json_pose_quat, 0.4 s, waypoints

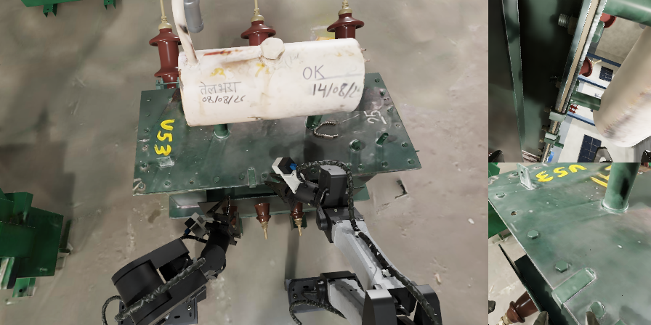R 300 -109 76, 54 74 -42, 78 -62 -9, 26. L 246 8 20, 90 -39 -20, 30 20 93, 90. Camera 58 -22 803, 38 -2 -92, -10 -100 -1
{"right": {"position": [0.300, -0.109, 0.076], "rotation": [0.268, -0.767, -0.345, -0.470], "gripper": 0.026}, "left": {"position": [0.246, 0.008, 0.020], "rotation": [0.574, 0.575, 0.521, 0.261], "gripper": 0.090}}

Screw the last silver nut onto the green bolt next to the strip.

{"done": true}
